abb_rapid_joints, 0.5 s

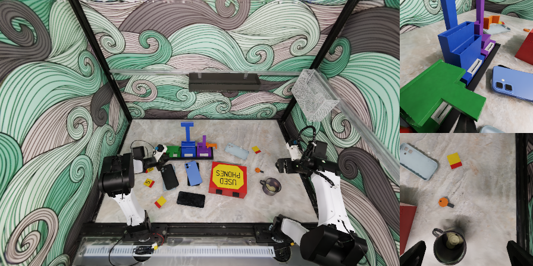R joints -20 64 58 -54 -11 -21, 266 -367 190, 52 2 -85, 6 -100 1, 93. L joints 12 108 41 18 63 41, 374 229 63, 48 -81 -34, -85 -53 8, 0. Camera -120 60 894, 64 0 -77, 0 -100 1
T_ROB_R: MoveAbsJ [-19.9,64.4,57.9,-54.5,-11.3,-20.8], vmax, fine, tool0;
T_ROB_R: g_MoveTo 93.0;
T_ROB_L: MoveAbsJ [12.0,107.8,41.0,17.7,62.7,41.0], vmax, fine, tool0;
T_ROB_L: g_MoveTo 0.0;

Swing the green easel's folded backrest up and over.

T_ROB_L: MoveAbsJ [10.2,102.2,54.1,-6.9,57.2,46.4], vmax, fine, tool0;
